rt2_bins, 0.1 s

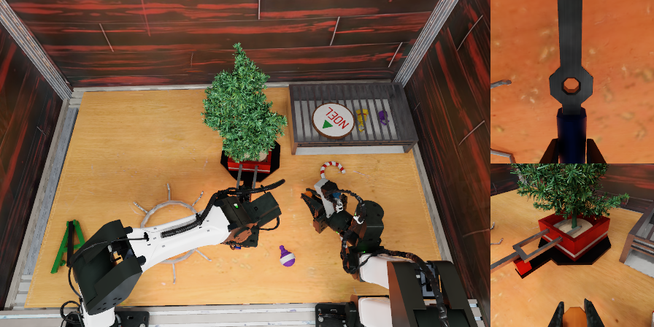R 301 -203 109, 75 61 -26, 63 -77 -1, 16. L 212 -20 58, 16 0 -99, -15 -99 -2, 20. Camera -20 -46 924, 46 0 -89, -2 -100 -2

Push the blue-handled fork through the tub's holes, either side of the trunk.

0 128 128 128 128 128 128 255 131 127 128 128 128 128 255
